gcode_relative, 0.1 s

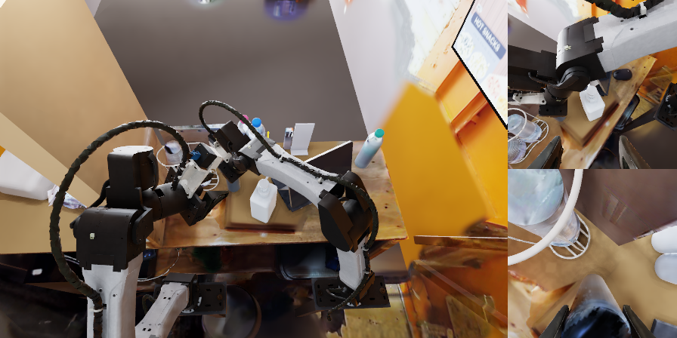R 355 104 135, 35 32 -88, 68 -74 0, 46. L 178 112 373, 50 -65 -57, -79 -61 0, 51. Camera -83 34 894, 49 0 -87, -3 -100 -2

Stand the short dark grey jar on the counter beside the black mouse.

T1 G91 G1 X-0.1 Y-0.2 Z-1.3 A0.0 B0.0 C0.0 S0.5
T2 G91 G1 X0.0 Y0.0 Z0.0 A0.0 B0.0 C0.0 S51.8
